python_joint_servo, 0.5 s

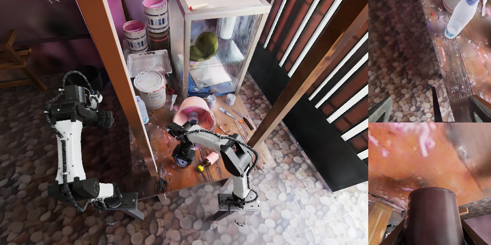R joints 50 111 85 -70 -19 73, 176 -18 73, -31 13 -94, -40 -92 1, 59. L joints 12 78 99 -83 7 12, 281 347 304, 48 -3 -88, -3 -100 1, 93. Camera -172 -15 973, 56 -1 -83, 1 -100 2
right.servo_j([0.872, 1.941, 1.478, -1.216, -0.329, 1.267])
right.gripper.move(0.059)
left.servo_j([0.209, 1.356, 1.725, -1.452, 0.126, 0.206])
left.gripper.move(0.093)

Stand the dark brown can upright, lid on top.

right.servo_j([0.862, 2.013, 1.471, -1.205, -0.487, 1.236])
right.gripper.move(0.018)
left.gripper.move(0.094)
